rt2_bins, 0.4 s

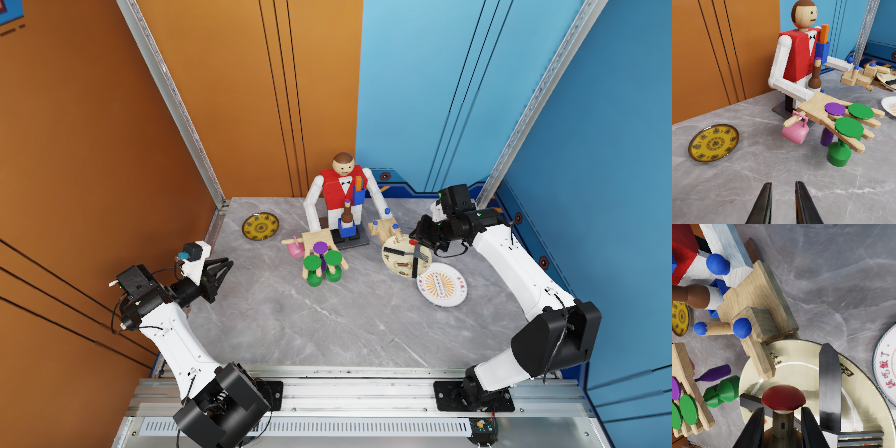R 372 -175 230, 44 37 -82, -22 -84 -50, 25. L 250 339 286, 80 -55 -24, -57 -82 -1, 17. Camera -123 55 885, 64 1 -77, 0 -100 -1

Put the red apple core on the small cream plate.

0 128 128 127 128 128 128 255 128 128 128 128 128 128 212
